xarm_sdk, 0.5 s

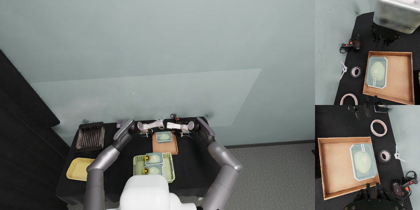R 608 -168 172, 38 51 -77, 92 -19 33, 12. L 615 -8 198, 41 -49 -77, -91 -22 -34, 11. Camera -86 -53 1283, 67 0 -75, -4 -100 -3
right.set_servo_cartesian([607.8, -167.7, 172.5, 156.8, -32.7, 91.4])
right.set_gripper_position(142)
left.set_servo_cartesian([614.7, -7.6, 198.1, -156.1, -32.3, -89.7])
left.set_gripper_position(130)

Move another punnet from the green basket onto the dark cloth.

right.set_servo_cartesian([481.7, -124.7, 192.6, 163.2, -32.4, 92.9])
right.set_gripper_position(157)
left.set_servo_cartesian([483.2, 55.8, 202.0, -162.7, -32.1, -87.8])
left.set_gripper_position(157)
